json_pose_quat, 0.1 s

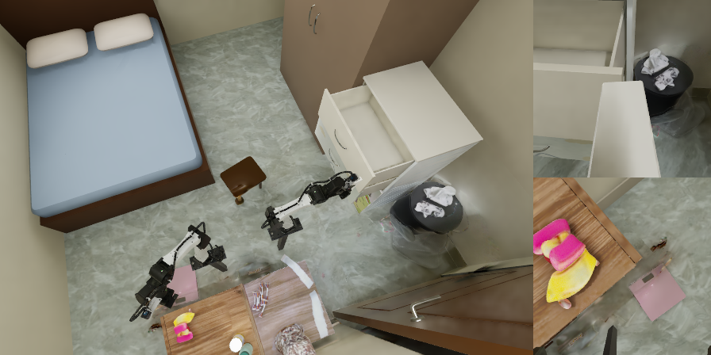R 177 -457 405, 39 -35 -85, -64 -77 2, 94. L -21 600 482, -8 92 -39, 100 9 0, 16. Camera 319 6 1778, -37 14 -92, 35 94 0
{"right": {"position": [0.177, -0.457, 0.405], "rotation": [0.104, 0.905, -0.326, 0.254], "gripper": 0.094}, "left": {"position": [-0.021, 0.600, 0.482], "rotation": [0.407, -0.562, -0.615, -0.375], "gripper": 0.016}}

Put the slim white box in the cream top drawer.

{"right": {"rotation": [0.104, 0.905, -0.325, 0.254]}, "left": {"position": [-0.075, 0.601, 0.513], "rotation": [0.469, -0.500, -0.621, -0.379], "gripper": 0.010}}
